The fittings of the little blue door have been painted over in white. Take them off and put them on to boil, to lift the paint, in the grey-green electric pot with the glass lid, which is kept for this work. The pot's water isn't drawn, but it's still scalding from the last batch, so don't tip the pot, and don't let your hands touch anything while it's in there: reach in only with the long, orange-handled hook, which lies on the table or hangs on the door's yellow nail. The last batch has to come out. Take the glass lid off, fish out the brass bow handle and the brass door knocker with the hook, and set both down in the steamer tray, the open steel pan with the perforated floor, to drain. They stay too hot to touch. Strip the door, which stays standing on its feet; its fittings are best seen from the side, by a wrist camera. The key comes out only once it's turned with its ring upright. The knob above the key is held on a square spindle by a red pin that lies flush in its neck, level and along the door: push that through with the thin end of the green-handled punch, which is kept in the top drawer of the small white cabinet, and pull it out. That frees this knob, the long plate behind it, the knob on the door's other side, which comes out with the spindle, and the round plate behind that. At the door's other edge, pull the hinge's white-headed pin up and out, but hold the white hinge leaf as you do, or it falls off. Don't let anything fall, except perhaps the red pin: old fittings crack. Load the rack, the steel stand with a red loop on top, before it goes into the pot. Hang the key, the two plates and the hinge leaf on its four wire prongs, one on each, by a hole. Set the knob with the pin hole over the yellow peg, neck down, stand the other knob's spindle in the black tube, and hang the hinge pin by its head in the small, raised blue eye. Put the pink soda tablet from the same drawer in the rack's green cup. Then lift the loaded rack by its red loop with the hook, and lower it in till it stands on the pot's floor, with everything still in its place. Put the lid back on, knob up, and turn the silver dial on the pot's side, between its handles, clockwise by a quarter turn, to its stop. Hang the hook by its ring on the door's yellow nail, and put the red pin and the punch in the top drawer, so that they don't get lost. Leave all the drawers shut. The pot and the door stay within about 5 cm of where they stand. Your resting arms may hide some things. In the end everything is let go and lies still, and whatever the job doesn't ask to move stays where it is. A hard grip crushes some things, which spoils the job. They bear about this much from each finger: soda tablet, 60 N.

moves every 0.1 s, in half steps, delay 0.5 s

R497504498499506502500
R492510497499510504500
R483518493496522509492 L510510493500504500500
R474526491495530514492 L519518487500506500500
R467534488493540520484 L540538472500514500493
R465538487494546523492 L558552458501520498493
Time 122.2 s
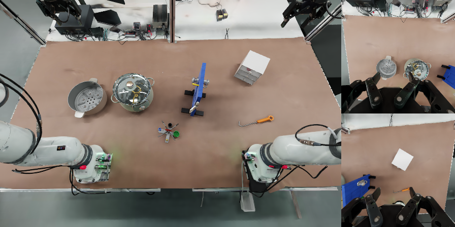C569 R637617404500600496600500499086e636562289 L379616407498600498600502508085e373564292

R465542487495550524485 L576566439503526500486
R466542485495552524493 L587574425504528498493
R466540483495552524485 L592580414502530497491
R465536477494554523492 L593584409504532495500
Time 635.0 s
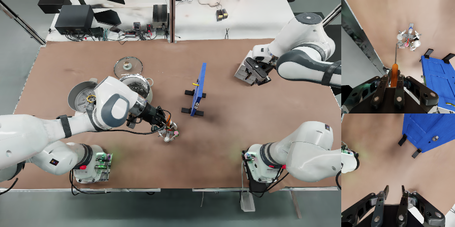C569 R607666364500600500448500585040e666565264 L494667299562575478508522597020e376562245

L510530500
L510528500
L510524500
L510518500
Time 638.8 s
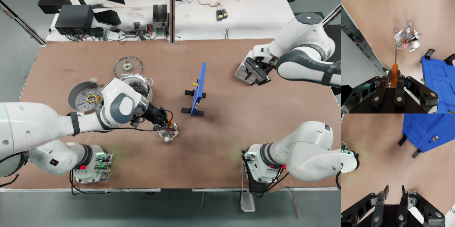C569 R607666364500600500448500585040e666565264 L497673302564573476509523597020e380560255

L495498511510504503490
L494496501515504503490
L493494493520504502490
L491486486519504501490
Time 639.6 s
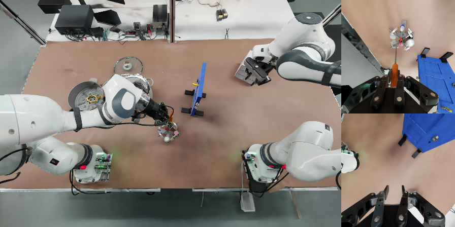C569 R607666364500600500448500585040e666565264 L498673307565573479509519598020e382560258

L480460490512498497490
L483458490511498495490
L483456490512498494490
L488446489512498494490
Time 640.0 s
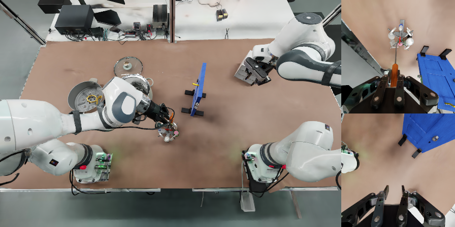C569 R607666364500600500448500585040e666565264 L498672306564575482512514598020e381560256

L493436490512498494490
L497426490511498495490
L500422490511496498490
L500422490510496500490
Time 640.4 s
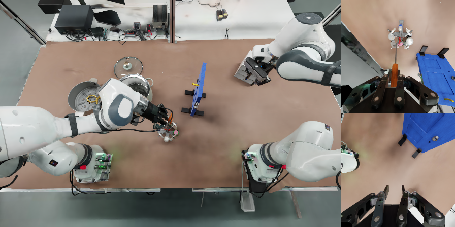C569 R607666364500600500448500585040e666565264 L496671304564575484512511599020e378561251

L498422489510498503490
L497434490509498501490
L496446492506498502490
L497456493
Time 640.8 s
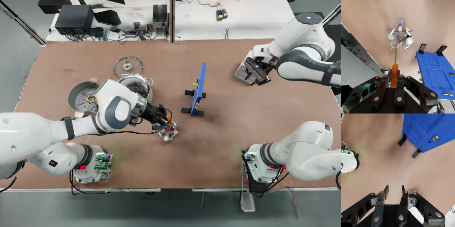C569 R607666364500600500448500585040e666565264 L496668303565575486513507599020e376561247

L496464495
L496466495
L496466495
L496466495
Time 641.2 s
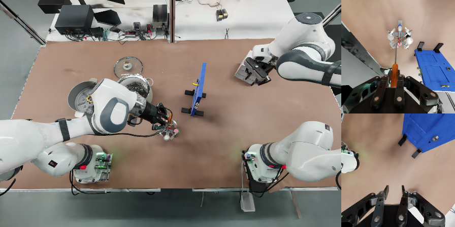C569 R607666364500600500448500585040e666565264 L497662303565575489512504599020e373562243

L496466495
L498466496
L498470499
L499480502
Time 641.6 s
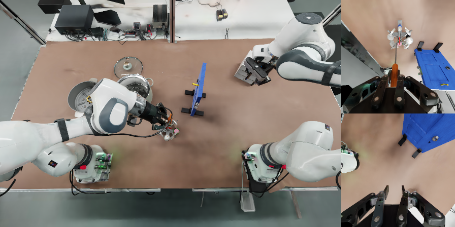C569 R607666364500600500448500585040e666565264 L497662302565575489512503599020e372563242

L498492503
L498502503
L496510505
L496512505
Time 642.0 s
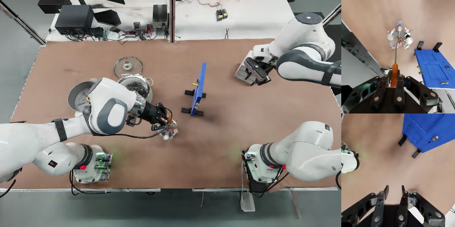C569 R607666364500600500448500585040e666565264 L496659302564576490513503599020e371563240

L496512505
L496496505
L495482506498500499490
L494458505
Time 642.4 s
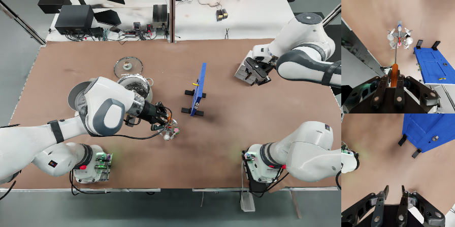C569 R607666364500600500448500585040e666565264 L497656301565575491512502599020e370564237

L493438507499500494490
L494422508499500492490
L495416506499500492490
L496418505499500492490
L498420503499500492490
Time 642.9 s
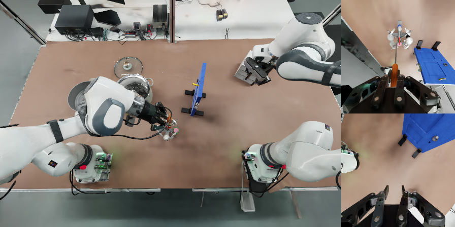C569 R607666364500600500448500585040e666565264 L496655301564576491512502599020e369565236

L498422503499500492490
L498422503497500493490
L492428511497502493490
L488434521497502493490
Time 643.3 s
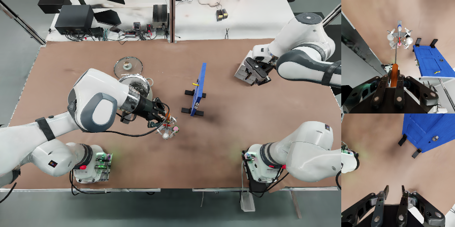C569 R607666364500600500448500585040e666565264 L495645302566574491512502599020e365567232

L476452537497504493490
L468466548496506495490
L458482561498508496490
L452490569498512496490
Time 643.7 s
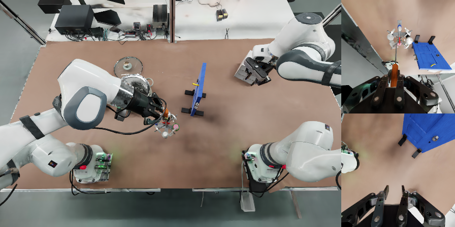C569 R607666364500600500448500585040e666565264 L493634302568573491512501599020e361569228

L449496577501514496490
L449500581501514496490
L451502585501514496490
L453506585500514497490
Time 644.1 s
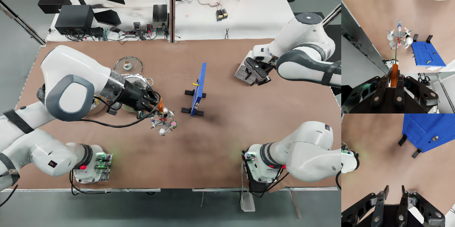C569 R607666364500600500448500585040e666565264 L488627305569572489513502599020e358570227

L457504587498516496490
L458504588498516496490
L459504591498516496490
L459504591498516496490
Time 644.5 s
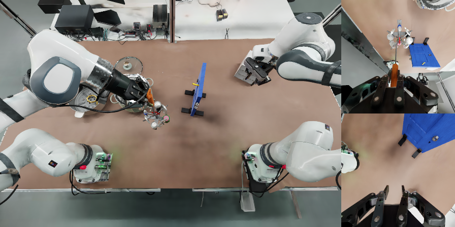C569 R607666364500600500448500585040e666565264 L477625314569571486517502598020e357569230

L459504591500516497490
L458504593500516497490
L458506593500516497490
L458506593498518496490
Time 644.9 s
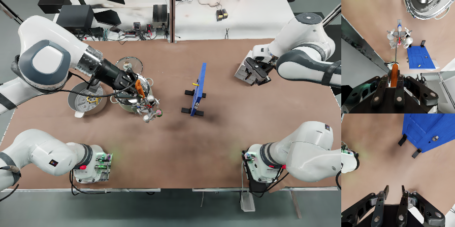C569 R607666364500600500448500585040e666565264 L467625323568571483522502597020e357567234

L458508593498518496490
L459510594498518496490
L459512594500516497490
L459512594500516497490
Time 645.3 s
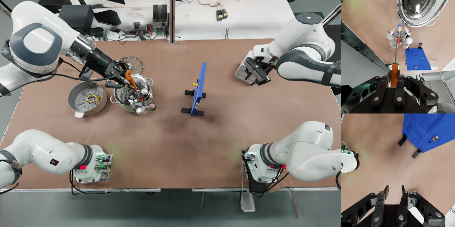C569 R607666364500600500448500585040e666565264 L457625333567572480527502596020e359564240

L458514593500518497490
L460514589498518496490
L474516573498514496490
L482516566498514499490
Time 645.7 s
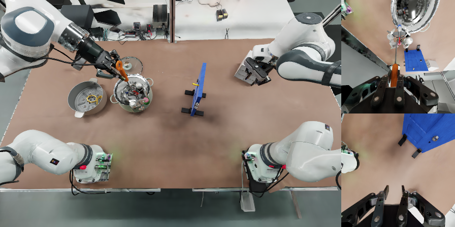C569 R607666364500600500448500585040e666565264 L447624344566571476533502594020e361562249

L488518558500514497490
L491516553500514497490
L492516549500512497490
L496518544500510497490
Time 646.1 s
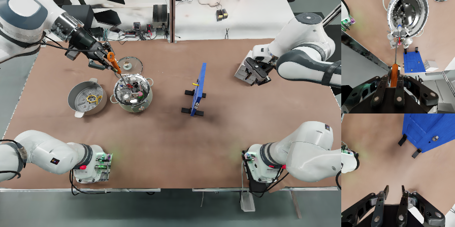C569 R607666364500600500448500585040e666565264 L438624353565571472537502593020e363560257

L499520539500510497490
L500520537498510496490
L501520536498510496490
L501520536498510496490
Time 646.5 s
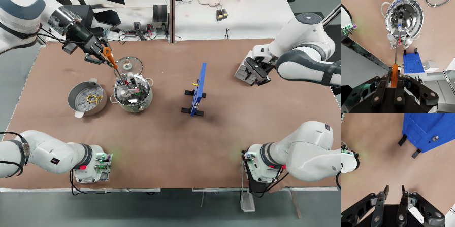C569 R607666364500600500448500585040e666565264 L433624359563571470540503592020e365560264

L500522537501510496490
L504522532501510496490
L509522529501510496490
L512522524500508497490
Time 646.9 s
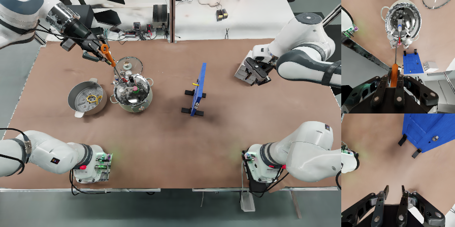C569 R607666364500600500448500585040e666565264 L431623362563571469541503591020e366560267

L515522521500508497490
L513522519500508497490
L514522518498508496490
L514522518498508496490
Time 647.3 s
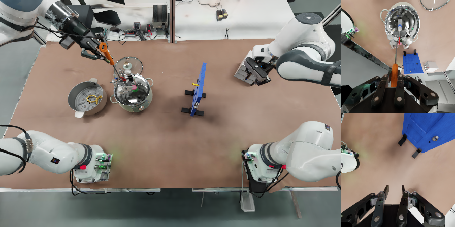C569 R607666364500600500448500585040e666565264 L429623364563571469542503591020e367560269

L515522521498508496490
L515522521500508497490
L515522521500508497490
L515522521501508496490
L515522521501508496490
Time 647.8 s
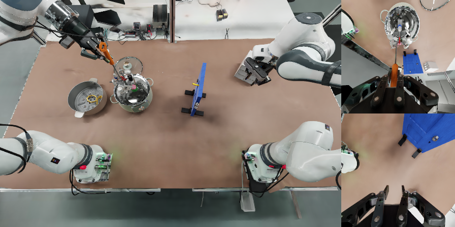C569 R607666364500600500448500585040e666565264 L429623364563571469542503591020e367560270

L515522521501508496490
L515522521500506497490
L515522521498506496490
L515520521498506496490
L514518518498506496490
L514514515498506496490
L513514512499504494490
L513512512499504494490
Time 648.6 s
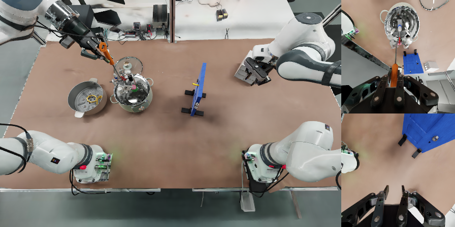C569 R607666364500600500448500585040e666565264 L429624364562572468543503590020e367560270

L513514512499504494490
L513522509499504494490
L513532509
L513540507
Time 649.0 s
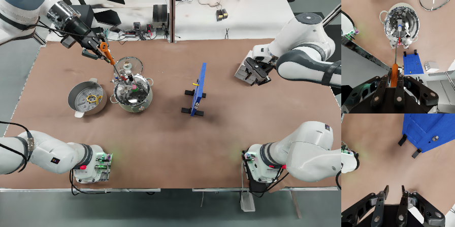C569 R607666364500600500448500585040e666565264 L429624365562572468543503590020e368560271

L511550505
L511556505
L513560507
L511568508
L513572509
L514578508
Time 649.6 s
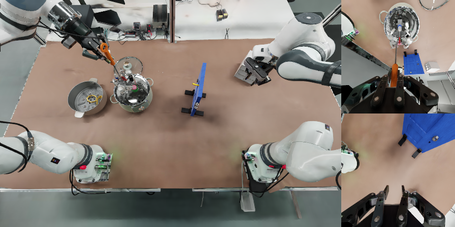C569 R607666364500600500448500585040e666565264 L429626365562571467544503590020e368560272

L514580508
L514580508
L517578507
L517576507
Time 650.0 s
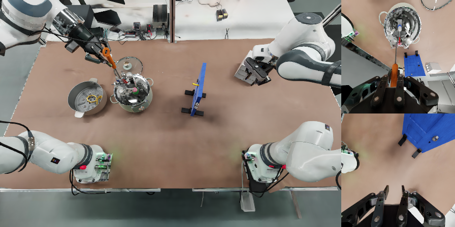C569 R607666364500600500448500585040e666565264 L429631365561571466545503589020e368560273

L518576506499500494490
L520570507499500494490
L523564506497500493490
L526554509497500493490
